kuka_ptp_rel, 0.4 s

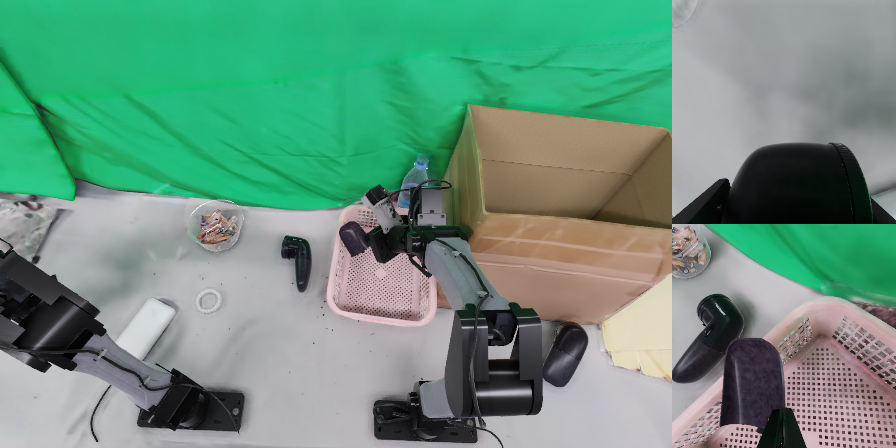R joints 4 84 54 -26 -30 -24, 350 -112 131, 44 54 -72, 65 -74 -16, 3. L joints 65 106 82 -61 3 29, 158 557 85, 7 5 -100, 59 -81 0, 76. Camera -109 -40 877, 55 0 -84, 4 -100 2

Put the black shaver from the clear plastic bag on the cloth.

R: PTP_REL {A1 -0.50, A2 -2.05, A3 -4.38, A4 6.09, A5 -4.70, A6 -6.85}
R: GRIP(0.0)
L: PTP_REL {A1 -6.46, A2 -10.03, A3 -9.73, A4 -0.41, A5 -0.47, A6 -4.28}
L: GRIP(35.0)
